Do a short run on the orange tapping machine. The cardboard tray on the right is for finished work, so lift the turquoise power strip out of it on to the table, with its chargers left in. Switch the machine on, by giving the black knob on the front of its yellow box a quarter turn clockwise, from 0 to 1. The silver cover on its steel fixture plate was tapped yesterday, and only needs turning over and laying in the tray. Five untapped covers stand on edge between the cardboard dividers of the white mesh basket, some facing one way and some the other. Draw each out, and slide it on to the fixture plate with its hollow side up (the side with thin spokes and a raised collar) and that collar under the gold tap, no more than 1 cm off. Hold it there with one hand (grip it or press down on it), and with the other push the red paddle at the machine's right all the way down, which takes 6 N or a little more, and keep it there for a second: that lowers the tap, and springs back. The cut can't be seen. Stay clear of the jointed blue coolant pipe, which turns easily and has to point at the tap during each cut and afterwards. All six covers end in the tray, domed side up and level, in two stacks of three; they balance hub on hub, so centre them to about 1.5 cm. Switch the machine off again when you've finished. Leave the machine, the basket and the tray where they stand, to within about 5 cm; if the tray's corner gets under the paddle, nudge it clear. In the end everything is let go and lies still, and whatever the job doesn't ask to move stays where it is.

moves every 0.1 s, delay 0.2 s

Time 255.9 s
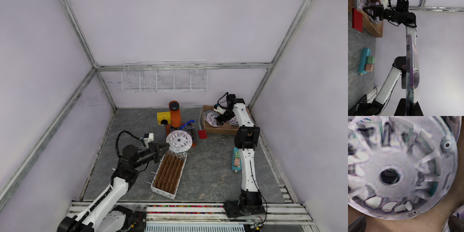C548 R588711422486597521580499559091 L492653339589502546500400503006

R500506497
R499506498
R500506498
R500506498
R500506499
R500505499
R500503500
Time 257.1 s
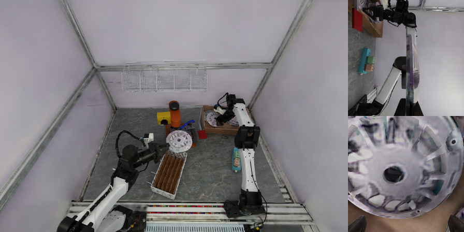C548 R587713420485597517580502559091 L492653339589502546500400503006

R493483501504499498500
R492482500504499498500
R495482503504499497500
R498485503504499498500
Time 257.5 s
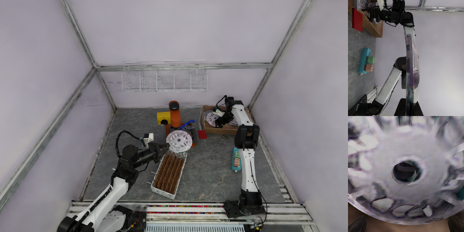C548 R585716418485598513580504560091 L492653339589502546500400503006

R500486504504500498500
R501486504504500498500
R501486504504500498500
R501486504504500498500
R501487503503500498500
R501491502502500498500
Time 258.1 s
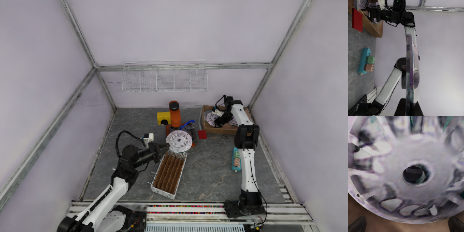C548 R584715418485598514580503560091 L492653339589502546500400503006

R500497501
R500500501
hold
hold
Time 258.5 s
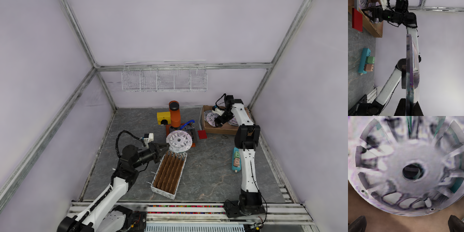C548 R584712418487598516580501561091 L492653339589502546500400503006

hold
R501502502
R501504504
R501506505
R501510504
R501518501497500500500
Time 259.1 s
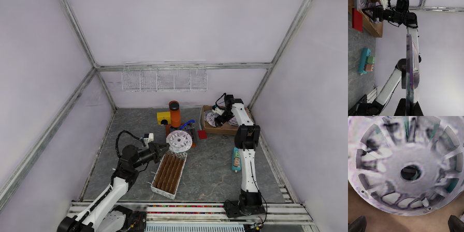C548 R585710419487597518580499560091 L492653339589502546500400503006

R501523499496500500500
R501527498495500500500
R501530496494500500500
R501532495494500500500
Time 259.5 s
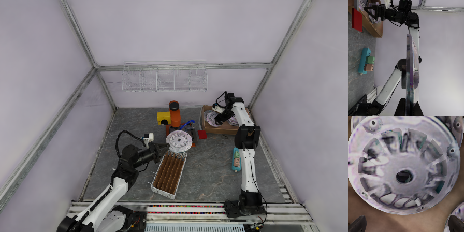C548 R585708421487597521580497560091 L492653339589502546500400503006

R501534495494500500500
R501535495494500500500
R501531497495500500500
R501530498496500500500
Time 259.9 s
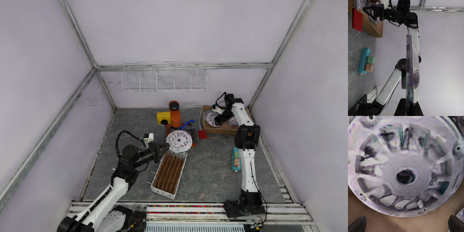C548 R585711420487597520580498560091 L492653339589502546500400503006

R501531498496500500500
R501530496495500500500
R501525497496500500500
R500523497496500500500
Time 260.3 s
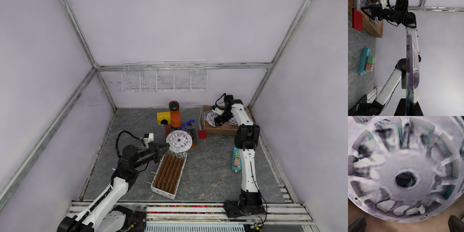C548 R585713420488597520580498560091 L492653339589502546500400503006

R500523496495500500500
R500523496495500500500
R500522496495500500500
R500517496496500500500
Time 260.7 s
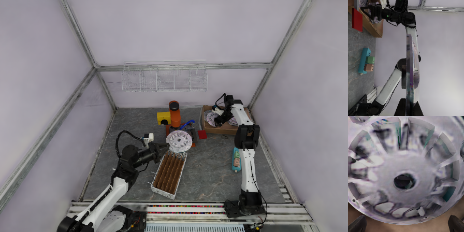C548 R585714421488597520580498560091 L492653339589502546500400503006

R500512497
R500512497
R500512497
R500512497
R500512497
R500512498
R500512497
R500512497
R500512497
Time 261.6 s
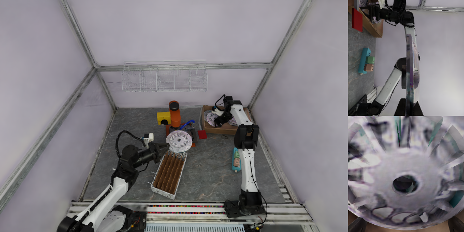C548 R585715420488598518580499560091 L492653339589502546500400503006

R500512497
R500505498
R500499498
R500493498
R500487498
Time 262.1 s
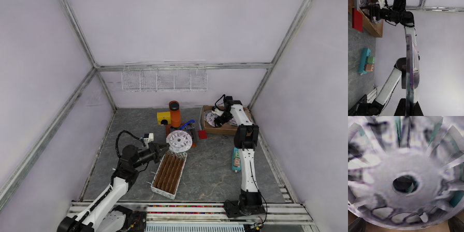C548 R585715420488598518580499560091 L492653339589502546500400503006

R502485497499498500492
R505483495500496501492
R507483494501493501485
R508483492501491501489
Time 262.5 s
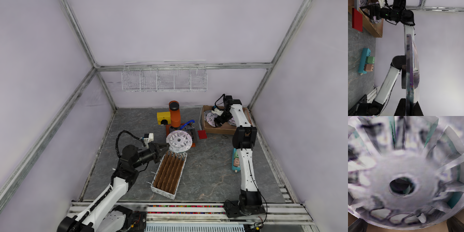C548 R585715421488598516580500561086 L492653339589502546500400503006

R508483492502490502483
R509482491502489501489
R507481493502491500494
R505480496503494500500
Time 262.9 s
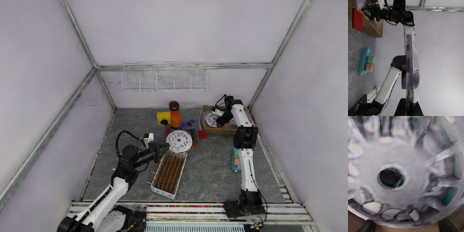C548 R586716420486598514576501565066 L492653339589502546500400503006

R505480497503496500500
R505480497503497500500
R505480497502498499500
R505480497
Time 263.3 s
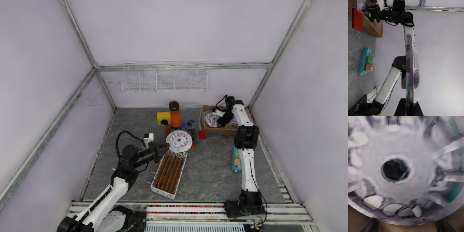C548 R587716419484598514572502569064 L492653339589502546500400503006

R504480498
R502480501503499500500
R501480503504500500500
R500481505505500500500
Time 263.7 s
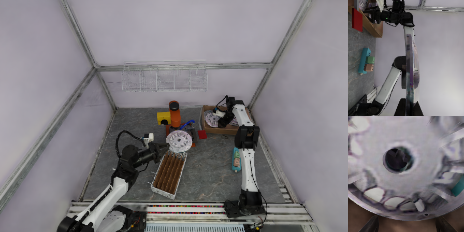C548 R588716417485598511571503570064 L492653339589502546500400503006

R499485505504500500500
R499493504
R499501502
R499506500
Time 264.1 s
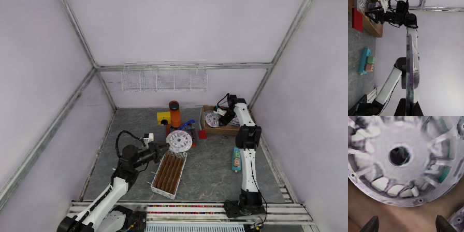C548 R588710418485598515571500570064 L492653339589502546500400503006

R499507499
R499507499
R499507500
R499507500
R499507500
R499508499
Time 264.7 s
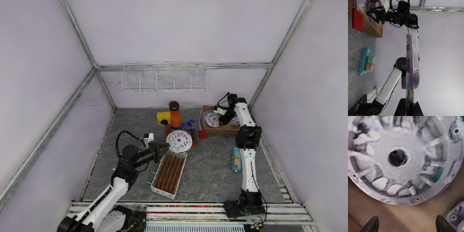C548 R588709418485598516571499570064 L492653339589502546500400503006

R499509498
R499509498
R499507499
R500505499
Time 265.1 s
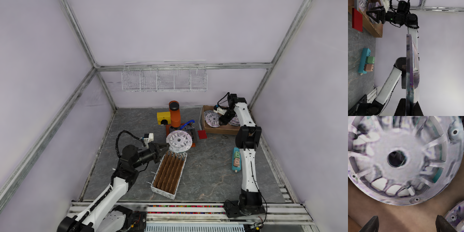C548 R588710418485598516571499570064 L492653339589502546500400503006

R500504499
hold
hold
hold
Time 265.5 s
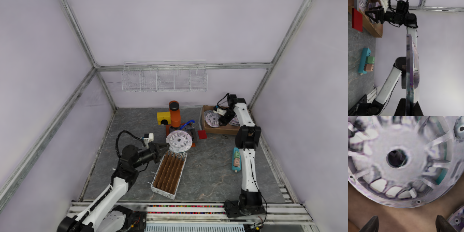C548 R588711418485598515571500570064 L492653339589502546500400503006

R500497501
R500497501
R500497501
R500497501
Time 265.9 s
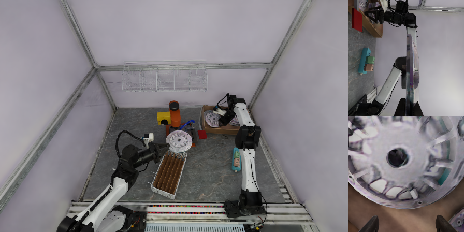C548 R588712418485598515571500570063 L492653339589502546500400503006

R500497501
R499497501
R498485501502506505493
R497472501504512509493
R495469501504519514493
R495466502506525518500
R494464506507530522494
R493466509507532525500
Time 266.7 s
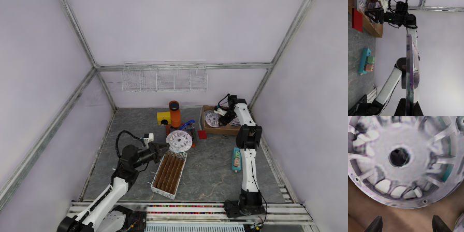C548 R587711416480597514578507562055 L492653339589502546500400503006

R491470514506533528495
R491475513504532529500
R492483512503528529500
R494488511503524528500
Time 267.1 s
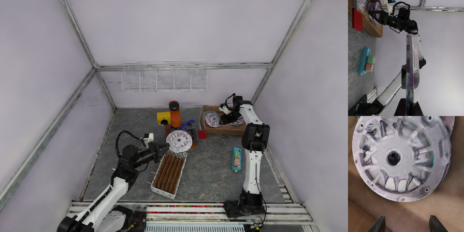C548 R586707415465591523590526536049 L492653339589502546500400503006

R497493511504518524500
R499495511505514520500
R499488512507508514500
R498482511508504509500
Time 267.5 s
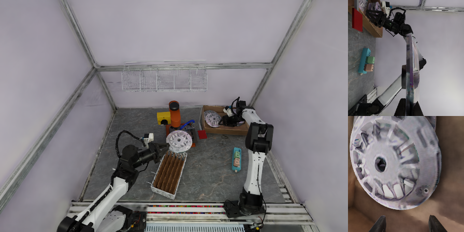C548 R586712415451582529587548512048 L492653339589502546500400503006

R497478511508501505500
R497481507506500503500
R497482505505500502500
R498482505505500502500
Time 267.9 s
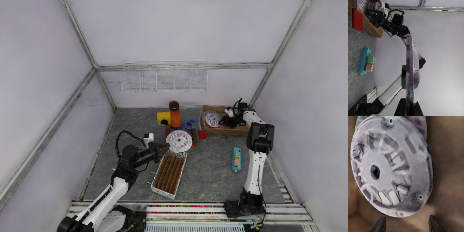C548 R586713417447578533584554508048 L492653339589502546500400503006

R499483504505500501500
R499486503504500501500
R499492501
hold
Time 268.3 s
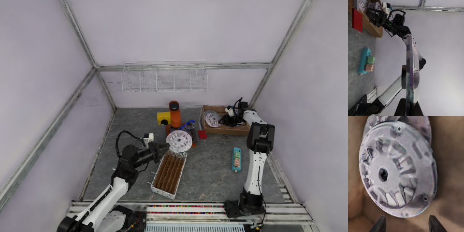C548 R585709418445576536583555509048 L492653339589502546500400503006

R500504498
R501505498
R501503499
R501503499
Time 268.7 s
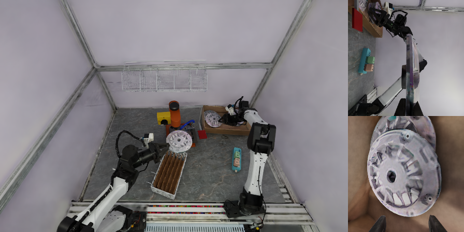C548 R585707418445575537583555511048 L492653339589502546500400503006

R501503499
R501503499
R500503499
R501503499
R501503499
R501507499
R500510499
R500513500
R500515501
R500516503
R500519502
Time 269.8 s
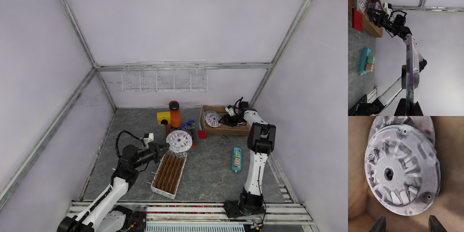C548 R585709417445575537582556510048 L492653339589502546500400503006

R498515505500503502500
R496513507499507505500
R494510509499509507500
R492506511500510508500
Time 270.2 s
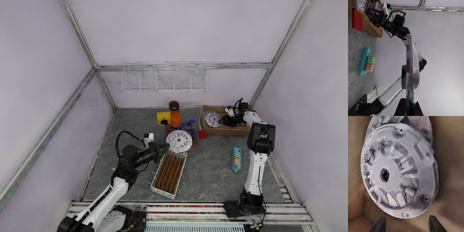C548 R585711417445575538582556509048 L492653339589502546500400503006

R491501513501511509500
R491497514502511510500
R490497514502510510500
R488497514502510510500
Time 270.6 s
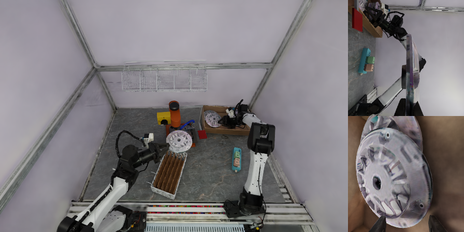C548 R585713419444570544577563498048 L492653339589502546500400503006

R488497514502509510500
R487497513502508510500
R488497511502505508500
R487497511503505508500
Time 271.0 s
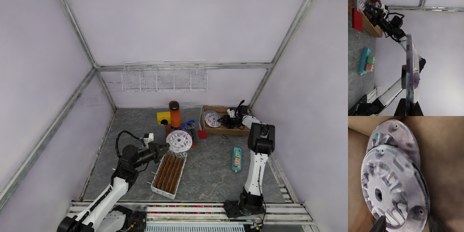C548 R584712422442565549571570491047 L492653339589502546500400503006

R487496511503505509500
R488497510503504508500
R489497507502502505500
R490497506502500503500
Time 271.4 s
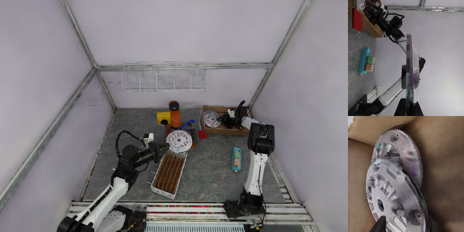C548 R583712424441560554565575487047 L492653339589502546500400503006

R491498505
R493498505503499501500
R494498505503499500500
R495499504
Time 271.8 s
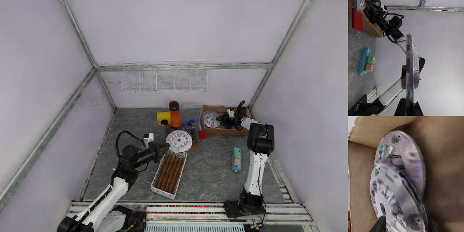C548 R582712425440558555562577485047 L492653339589502546500400503006

R495499503
R495500502
R495501501
R495501500
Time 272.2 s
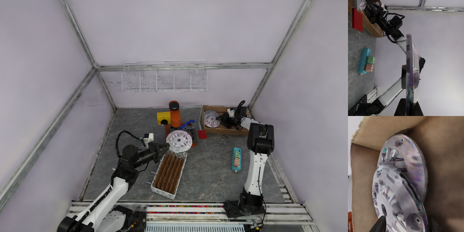C548 R582711426440557556562577487047 L492653339589502546500400503006

R495502500
R495502499
R495502499
R495502499
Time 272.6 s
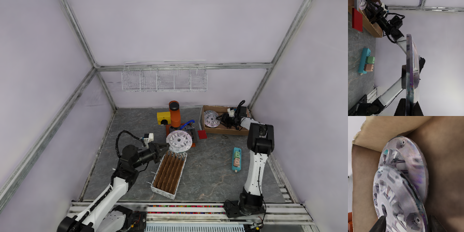C548 R582711426441557557562577487047 L492653339589502546500400503006

R495501499
R496501499
R497501499
R498501499
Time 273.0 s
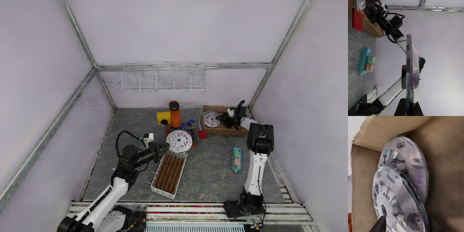C548 R581711426441557557563577487047 L492653339589502546500400503006

R498500499
hold
hold
R502499500
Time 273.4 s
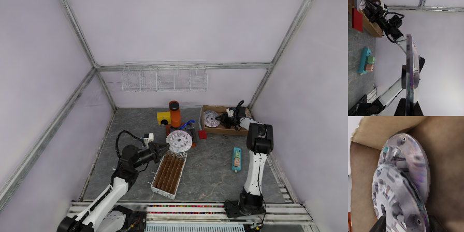C548 R580712426440557556562577488047 L492653339589502546500400503006

R502499500
R502499500
R502499499
R501499499
R501499499
R503497500500501502488
R504494500500503503488
R505492500501504504482
R504489500502504505488
